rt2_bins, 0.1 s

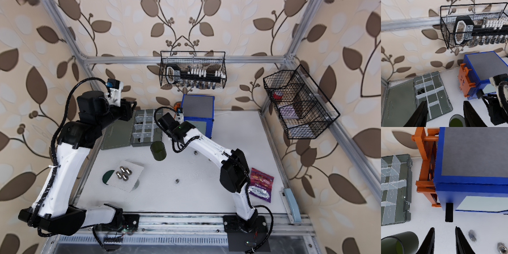R 413 12 208, 73 -1 -68, -5 -100 -3, 25. L 366 204 441, 90 -24 -36, -26 -97 1, 45. Camera -127 -61 895, 63 2 -78, 1 -100 -2

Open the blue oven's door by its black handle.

0 129 129 128 128 131 127 189 128 128 128 128 128 128 134
